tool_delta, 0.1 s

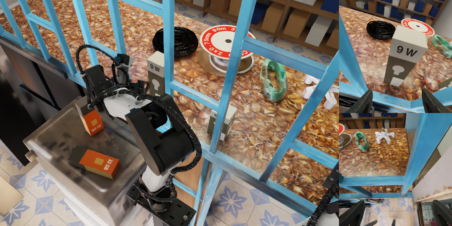R 399 503 235, 49 55 68, 81 0 -59, 94. L -104 623 634, 44 38 81, 90 -22 -39, 70. Camera 828, 0 78 63, 100 0 0

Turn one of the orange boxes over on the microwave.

R500500500 L490485485505496475495
